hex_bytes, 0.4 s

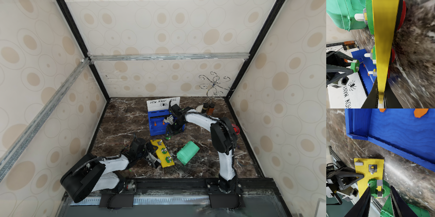R 30 788 429, -49 85 -19, 74 52 42, 39. L -55 827 353, 65 59 48, -52 80 -29, 8. Camera 883, -1 76 65, 100 1 0

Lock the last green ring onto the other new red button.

7F47D98C581F7C4836B717FC806806800800800FFF
